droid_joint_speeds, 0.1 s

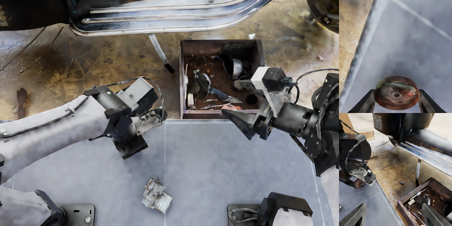R joints -12 49 37 -31 -60 -39, 240 -165 387, 53 78 -34, 82 -57 -1, 78. L joints -44 92 54 -49 2 16, 197 85 205, 1 -4 -100, -86 -50 1, 61. Camera 8 -16 884, 37 -1 -93, 0 -100 1

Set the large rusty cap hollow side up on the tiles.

[-0.02, -0.01, -0.01, 0.01, -0.01, -0.03, 0.16, -0.02, 0.04, -0.03, 0.05, -0.03, -0.04, 0.46]
